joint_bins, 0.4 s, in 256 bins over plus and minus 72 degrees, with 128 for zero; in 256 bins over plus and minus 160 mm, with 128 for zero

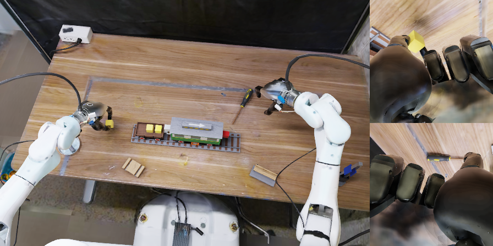R joints -36 -26 8 -99 -55 39 62, 597 -246 179, 3 20 -98, -94 -34 -9, 58, tips 30 -124 247, 32 -196 248, 32 -137 144, 51 -142 133, 63 -144 118. L joints 69 67 2 -112 25 7 -30, 510 345 88, -1 -14 -99, 98 19 -4, 22, tips -40 149 233, -41 181 234, -17 148 143, 1 156 132, 19 161 122. Camera 32 1 1135, 43 4 -90, 9 -100 0

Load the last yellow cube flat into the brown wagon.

128 128 128 128 128 128 128 162 128 128 128 128 128 128 128 128 128 128 128 128 128 128 128 107 120 149 118 136 129 118 35 128 128 128 128 128 128 128 128 128 128 128 128 128 128 128
